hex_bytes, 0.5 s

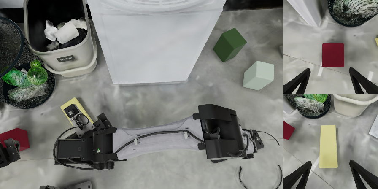R -183 643 125, -42 75 51, 79 3 61, 92. L -449 650 54, -18 88 43, 93 1 37, 92. Camera 745, 0 94 35, 100 0 0

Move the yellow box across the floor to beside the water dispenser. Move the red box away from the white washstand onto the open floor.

7C078B95C7FB7F47ED0007CB81B7D78057B37DE000
